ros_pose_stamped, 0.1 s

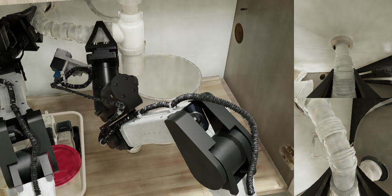R 498 79 408, 84 -3 54, -54 4 84, 52. L 694 249 367, 87 -46 17, -7 24 97, 40. Camera -162 88 772, 74 -13 -65, -17 -98 0
right_pose: {position: {x: 0.4981, y: 0.0789, z: 0.4082}, orientation: {x: 0.341, y: 0.336, z: 0.605, w: 0.636}}
right_gripper: {position: 0.0517}
left_pose: {position: {x: 0.6944, y: 0.2486, z: 0.3674}, orientation: {x: 0.519, y: 0.381, z: 0.335, w: 0.688}}
left_gripper: {position: 0.0404}

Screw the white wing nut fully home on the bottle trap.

right_pose: {position: {x: 0.4949, y: 0.0710, z: 0.4064}, orientation: {x: 0.348, y: 0.318, z: 0.600, w: 0.646}}
right_gripper: {position: 0.0797}
left_pose: {position: {x: 0.6954, y: 0.2464, z: 0.3674}, orientation: {x: 0.520, y: 0.376, z: 0.339, w: 0.688}}
left_gripper: {position: 0.0000}
